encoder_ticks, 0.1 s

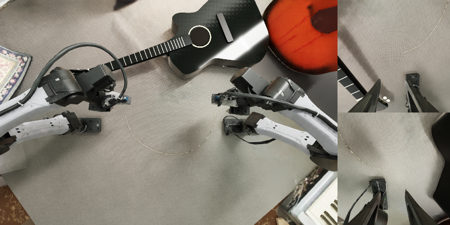R joints 48 59 55 -80 -8 -37, 85 -267 158, -3 18 -98, 100 -5 -4, 47. L joints -58 69 62 -75 7 38, 96 211 162, -3 -19 -98, -100 10 1, 48. Camera -3 9 825, 8 -4 -100, 1 -100 4
2599,2719,2679,1133,1959,1623,47,1389,2834,2751,1198,2132,2476,48

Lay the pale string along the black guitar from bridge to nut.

2815,2718,2585,1201,2009,1664,37,1230,2894,2689,1267,2095,2538,36
